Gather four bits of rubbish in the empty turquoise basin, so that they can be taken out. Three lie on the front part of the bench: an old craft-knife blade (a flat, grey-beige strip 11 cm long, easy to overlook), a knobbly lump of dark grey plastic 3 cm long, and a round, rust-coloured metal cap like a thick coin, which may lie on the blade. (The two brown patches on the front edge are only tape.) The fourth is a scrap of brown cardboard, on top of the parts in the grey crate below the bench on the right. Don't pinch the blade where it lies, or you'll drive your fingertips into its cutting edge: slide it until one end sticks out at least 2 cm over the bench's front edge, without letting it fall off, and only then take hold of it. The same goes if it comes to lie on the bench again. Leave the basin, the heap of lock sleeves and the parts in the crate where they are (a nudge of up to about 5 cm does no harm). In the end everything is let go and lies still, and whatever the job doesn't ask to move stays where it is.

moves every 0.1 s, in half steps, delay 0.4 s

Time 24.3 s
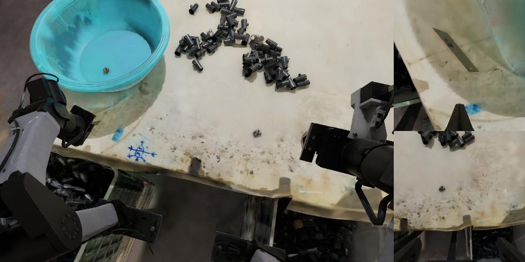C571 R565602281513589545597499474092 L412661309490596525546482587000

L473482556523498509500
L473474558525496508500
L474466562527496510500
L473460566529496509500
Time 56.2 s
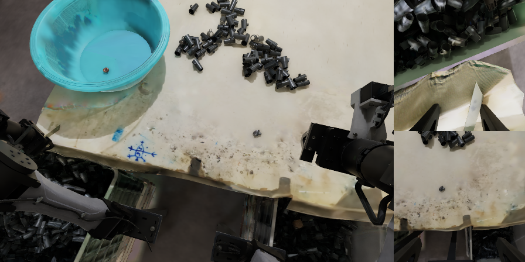C571 R565602281513589545597499474092 L368675302495600508425491565051

L529500460484498494500
L531500459484500494500
L531500459484500494500
L531500459484500494500
L528500464486500493500
L522500472488500493500
L520500479490500492500
L518500481492500494500
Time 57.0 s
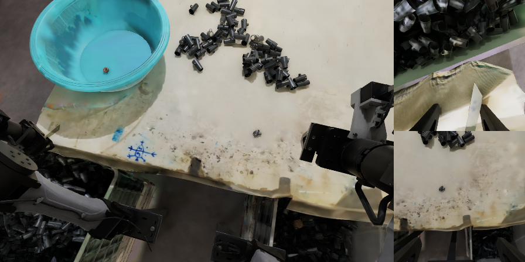C571 R565602281513589545597499474092 L369675300495600507424491565051

L515500486494500493500
L490490511
L472486527511500512500
L468486530512500514500
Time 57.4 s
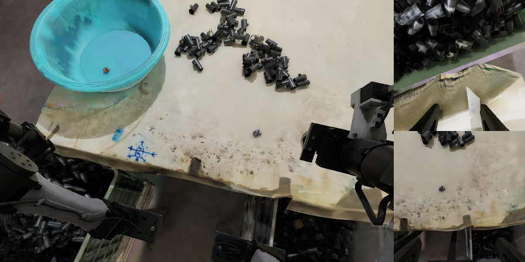C571 R565602281513589545597499474092 L372676297497600502424496565051

L468486528511500512500
L470488528511500512500
L477492522511500510500
L487498514508500506500
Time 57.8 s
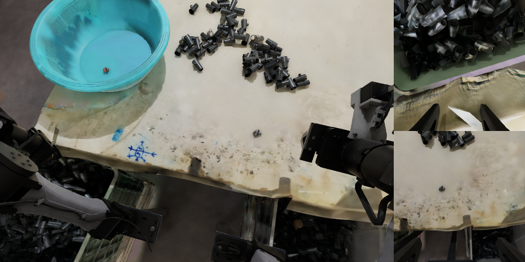C571 R565602281513589545597499474092 L376677293503600496424505565051

L494500508
L499500504
hold
L504500499
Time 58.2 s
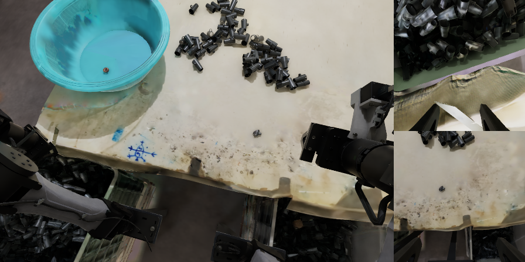C571 R565602281513589545597499474092 L373675295499600500424499565051

L506500499
L506500499
L506500499
L506500499
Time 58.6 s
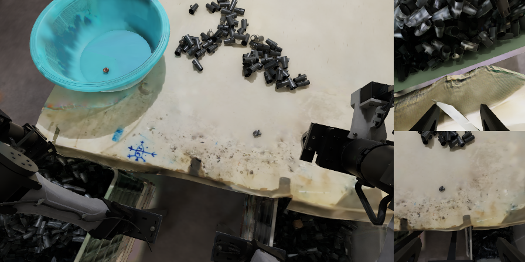C571 R565602281513589545597499474092 L371675296497600502424497565051

L505500497
L505500497
L503500497
hold
hold
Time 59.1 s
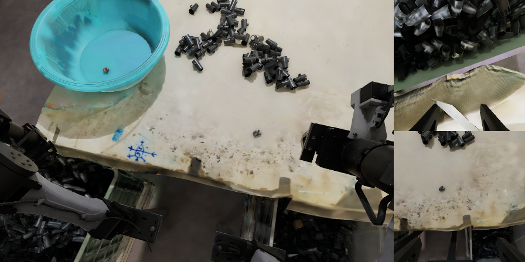C571 R565602281513589545597499474092 L372675297497600502424497565051

hold
L503494495
L508490492
L508476492503500505500
L507462494506500509500
L500440500512500516500
L497426503515500519500
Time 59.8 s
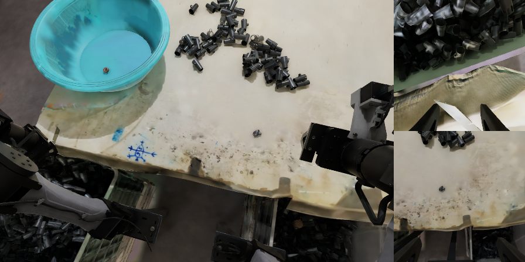C571 R565602281513589545597499474092 L373676296499600501424498565051

L495430503518498524500
L495438503521496526500
L492462502526488529495
L488478503530484532495
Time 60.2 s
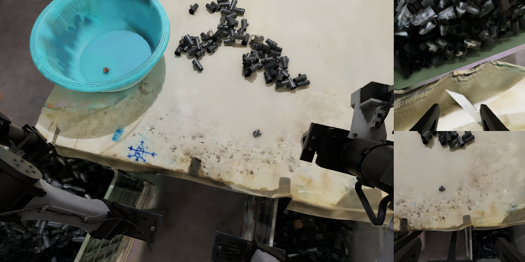C571 R565602281513589545597499474092 L374670295495600504424493564051

L483490504535478535490
L477490508540476538492
L472484511545476541500
L470480513547476542500
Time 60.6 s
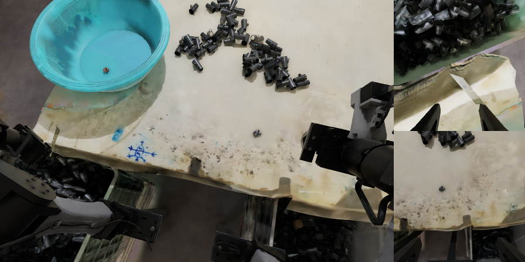C571 R565602281513589545597499474092 L377662293484598513424479561047

L469476516550476543500
L467476516550478545500
L469476516550478545500
L469474516551480547500
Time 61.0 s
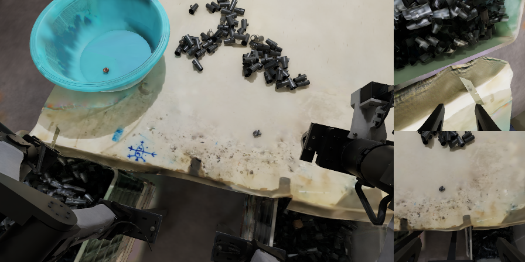C571 R565602281513589545597499474092 L380665289470592524421462548039

L467470518549482550500
L465466519546484553500
L462460522539488552500
L461456524535490551500
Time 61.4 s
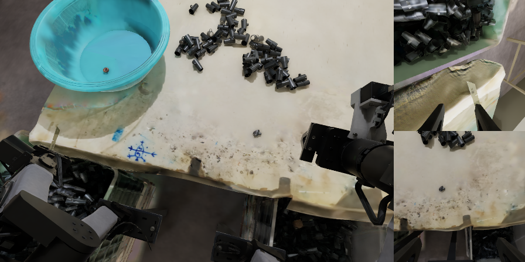C571 R565602281513589545597499474092 L382669287455582536423444531039

L463454527527494543500
L465458527522496538500
L463460527517496535500
L469472526514498532500
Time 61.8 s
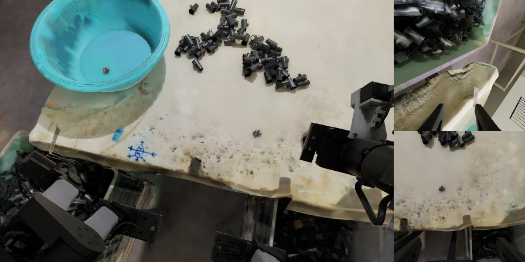C571 R565602281513589545597499474092 L383673285441568544431430516039

L474474521511498528500
L476472518511498528500
L474468521511498528500
L478470518510498524500
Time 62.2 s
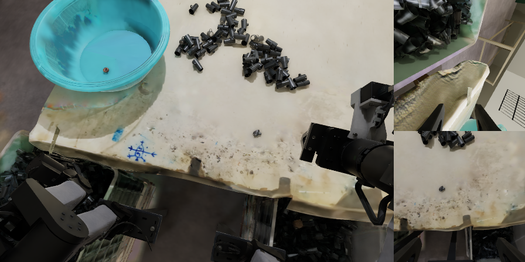C571 R565602281513589545597499474092 L382673286434559547438422511039

L479468515507500521500
L481466513507500519500
L484472510504500517500
L484474510504500516500
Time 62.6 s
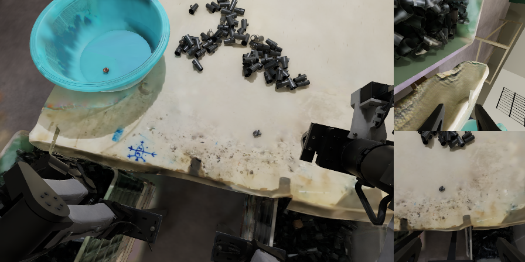C571 R565602281513589545597499474092 L381674287431555548442419509039

L486478510503500514500
L488482509503500512500
L491486506500500510500
L493488506502500508500
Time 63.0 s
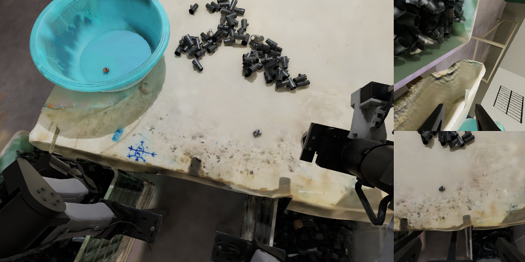C571 R565602281513589545597499474092 L380673288430552549444417507039

L495490503
L499496502
hold
hold
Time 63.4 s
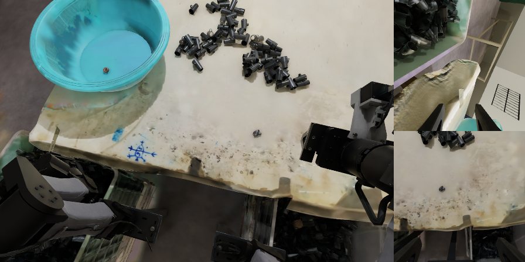C571 R565602281513589545597499474092 L379671289427548549448415507039

hold
L495506505
L490510509
L483512514
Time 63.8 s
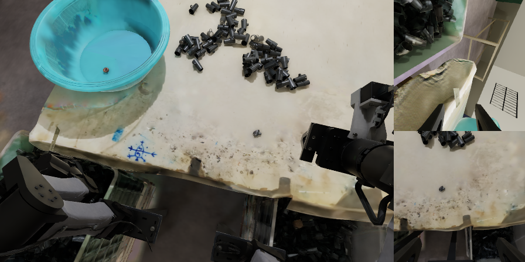C571 R565602281513589545597499474092 L378670289426546549450414506039

L474504521
L471500524
L471500524
L472500521
L470500522
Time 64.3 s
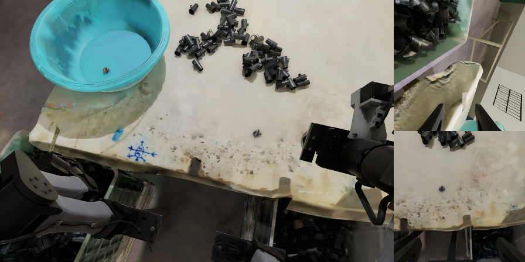C571 R565602281513589545597499474092 L378674289428549548448415508039

L472500519
L474504519
L481498513
L486496510
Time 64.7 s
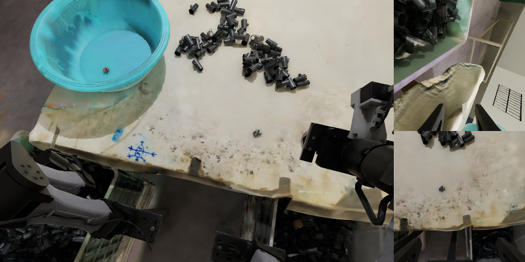C571 R565602281513589545597499474092 L375676292427549549448415508039

L489492505502500501492
L491494504502500501492
L491494504502500501484
L491494504502500500484
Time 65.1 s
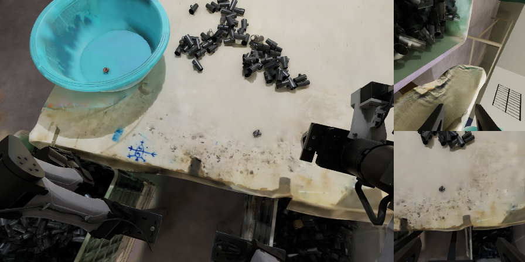C571 R565602281513589545597499474092 L372677295427548549449414507039

L493496504500500500484
L496498501500500500488
L501502498500500498490
L501504498500500498494
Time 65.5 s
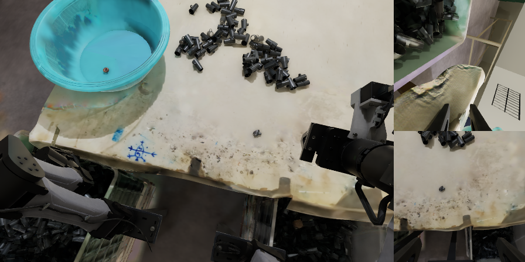C571 R565602281513589545597499474092 L372676295427547549449414507022

L503506497
L503506497
L503506497
L503506497
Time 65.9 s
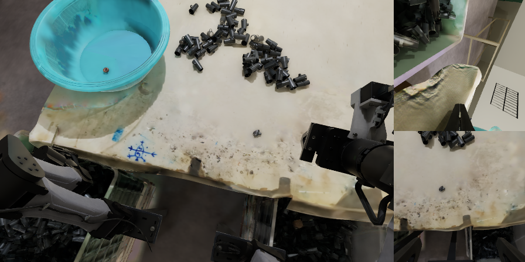C571 R565602281513589545597499474092 L371675296426546550450413506001

L503506497
L503506497
L498492499502500501500
L494478499505500505500
L490462502508498508500
L489446505511498512500
L483440516509502512500
L479446526506502509500
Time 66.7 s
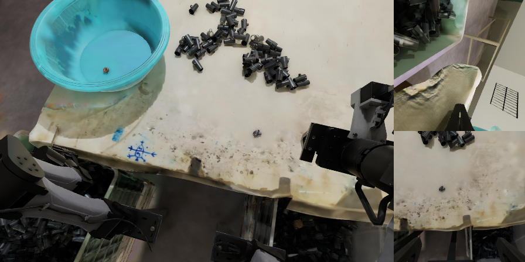C571 R565602281513589545597499474092 L371675296426546550450414506000

L472458546498506500500
L468462563492510494500
L472460571487514489500
L485462572484516483500
